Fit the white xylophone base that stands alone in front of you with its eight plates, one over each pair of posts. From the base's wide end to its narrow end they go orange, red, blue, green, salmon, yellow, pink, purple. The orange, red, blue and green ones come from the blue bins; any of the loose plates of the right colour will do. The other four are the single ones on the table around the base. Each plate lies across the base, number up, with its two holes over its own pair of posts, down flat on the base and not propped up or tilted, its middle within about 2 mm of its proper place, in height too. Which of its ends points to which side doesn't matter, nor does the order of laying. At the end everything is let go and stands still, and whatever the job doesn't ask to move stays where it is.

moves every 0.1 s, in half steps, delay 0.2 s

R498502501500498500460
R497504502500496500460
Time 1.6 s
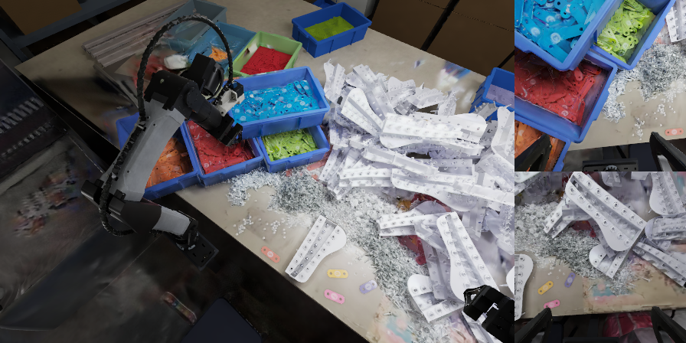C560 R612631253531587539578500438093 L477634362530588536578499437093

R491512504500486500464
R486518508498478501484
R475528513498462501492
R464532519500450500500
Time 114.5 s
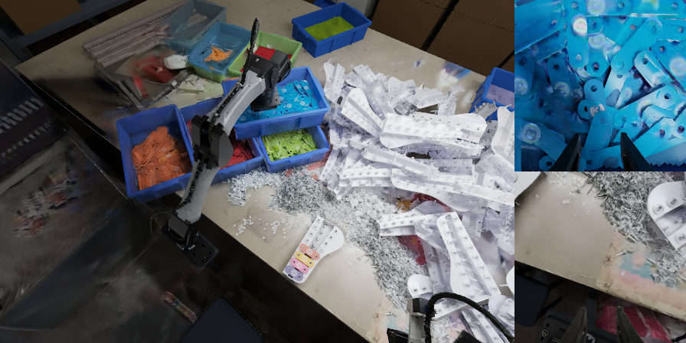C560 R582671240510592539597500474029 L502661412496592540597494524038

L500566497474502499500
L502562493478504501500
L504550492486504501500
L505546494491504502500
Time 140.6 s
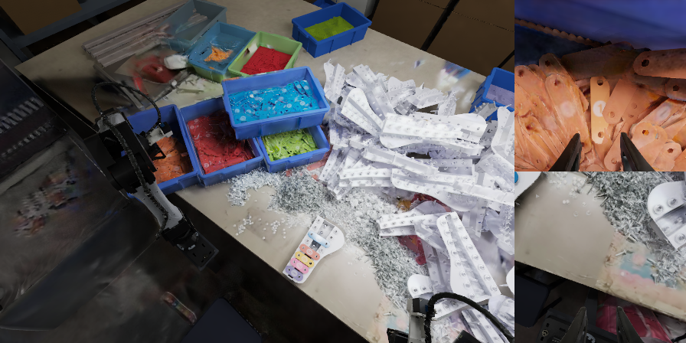C560 R582671240510592539597500474029 L405691380530591530565503424038

hold
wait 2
L500510500502500499496
L499524498
L500536497
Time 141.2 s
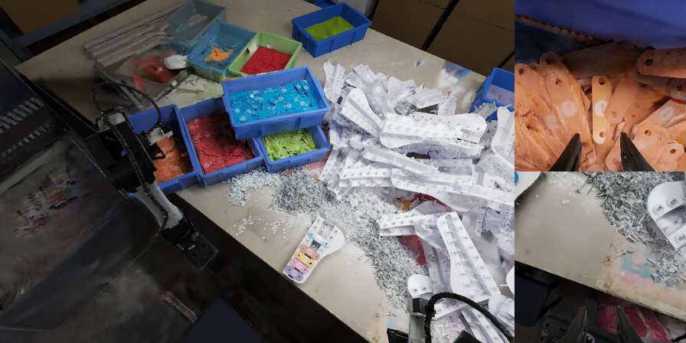C560 R582671240510592539597500474029 L405691380529591530566504425037

L504540492
L507534492
L504526495
L504528495
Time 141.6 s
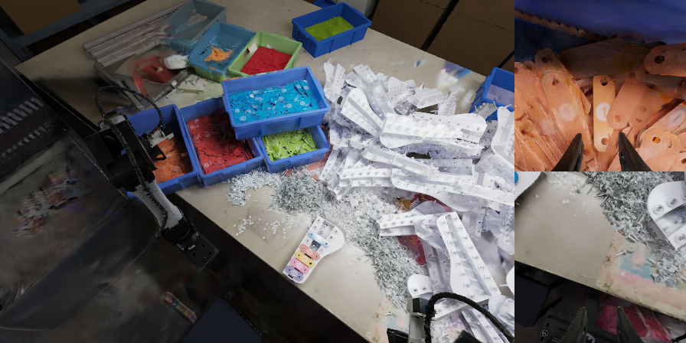C560 R582671240510592539597500474029 L405695380529591530566504425035

L504532492
L507530490
L507522490
L507516490
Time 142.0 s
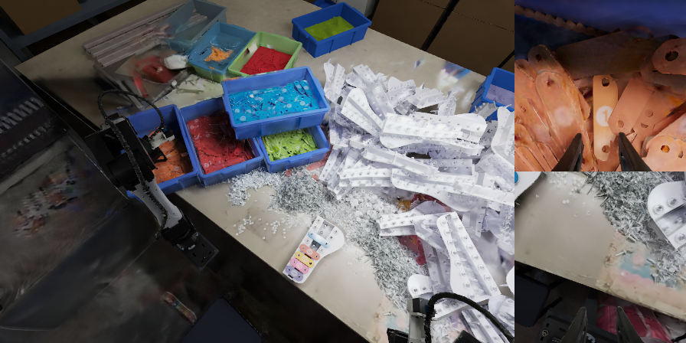C560 R582671240510592539597500474029 L404698381528591530566505425035

L508516487
L510516483
L510516480
L510514480
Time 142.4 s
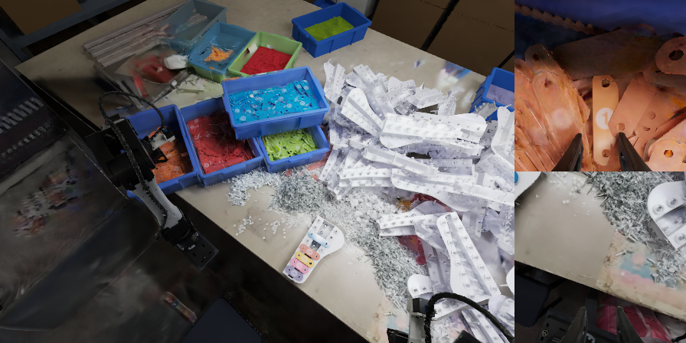C560 R582671240510592539597500474029 L404699381529591531566505425035

L510514480
L511512482
L511512482
L500500500500500500500
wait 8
L500502500
hold
hold
hold
L500506500
L500508500
L502510499
L503510498
L503512498
L504512495
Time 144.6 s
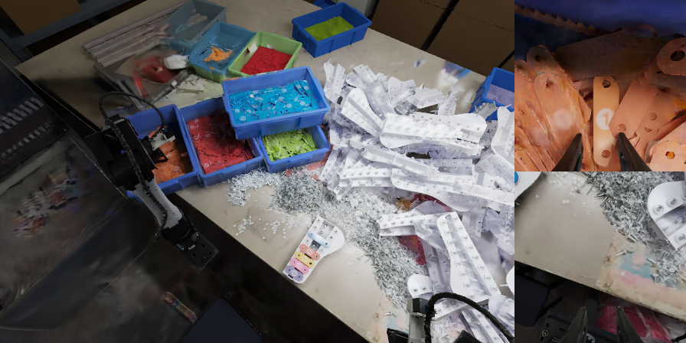C560 R582671240510592539597500474029 L404699381528590532566506425035

L504512492
L504514492
L506514491
L506516491
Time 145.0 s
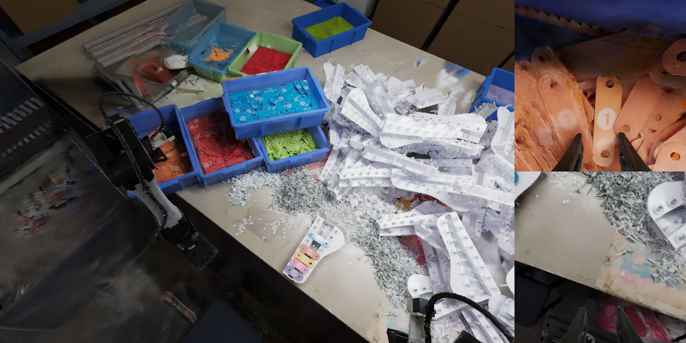C560 R582671240510592539597500474029 L404699382528590533566507425034

L500500500500500500500
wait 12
L500506500500500500495
L500506500500500500495
L500506500500500500492
L500506497499500498492
L502506496499500498492
L504506495497500500492
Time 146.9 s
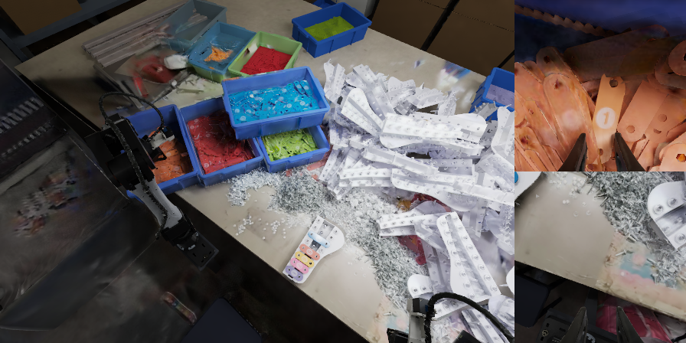C560 R582671240510592539597500474029 L403699383527590534566509425026

L504508495497500500492
L504508495497500500495
L502508493497500500506
L502508493
